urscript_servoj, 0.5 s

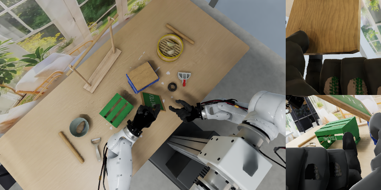R joints -143 -66 80 -122 110 23 -8, 251 -96 160, 99 -4 16, -11 -89 45, 27, tips -7 -133 178, -1 -181 182, 3 -140 115, 13 -136 104, 23 -130 90. L joints 62 -38 -29 -101 81 -24 53, 303 -3 248, -17 -69 -71, 24 -72 65, 5, tips -16 143 178, -17 170 180, -9 137 114, 2 136 103, 13 133 91. Camera 287 129 1130, 12 -16 -98, -75 -66 1
servoj([-2.4934, -1.1474, 1.3920, -2.1297, 1.9273, 0.4001, -0.1481]) # right
rq_move(181) # right
set_thumb([-0.007, -0.133, 0.178]) # right
set_index([-0.001, -0.181, 0.182]) # right
set_middle([0.003, -0.140, 0.115]) # right
set_ring([0.013, -0.136, 0.104]) # right
set_little([0.023, -0.130, 0.090]) # right
servoj([1.0810, -0.6581, -0.5123, -1.7641, 1.4187, -0.4122, 0.9261]) # left
rq_move(242) # left
set_thumb([-0.016, 0.143, 0.178]) # left
set_index([-0.017, 0.170, 0.180]) # left
set_middle([-0.009, 0.137, 0.114]) # left
set_ring([0.002, 0.136, 0.103]) # left
set_little([0.013, 0.133, 0.091]) # left

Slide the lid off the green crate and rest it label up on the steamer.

rq_move(184) # right
servoj([0.9705, -0.7242, -0.4640, -1.7514, 1.5935, -0.5190, 0.8935]) # left
rq_move(255) # left
set_thumb([-0.017, 0.144, 0.178]) # left
